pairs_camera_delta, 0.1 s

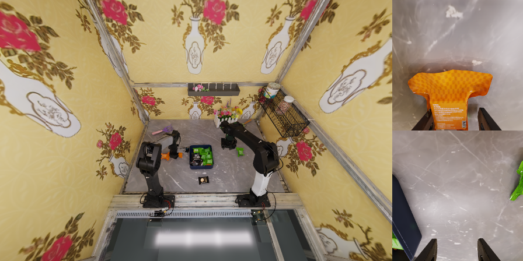R 232 136 880, 4 64 77, 99 6 -10, 42. L -169 204 956, 1 64 77, 6 77 -64, 49. Camera 882, -1 -64 -77

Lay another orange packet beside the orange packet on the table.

R: position x=-29 y=-1 z=-7 rotation rx=+0.1 ry=+3.6 rz=+2.7 grip=-1 | L: position x=+0 y=-5 z=-11 rotation rx=-0.7 ry=+0.0 rz=+0.1 grip=+1
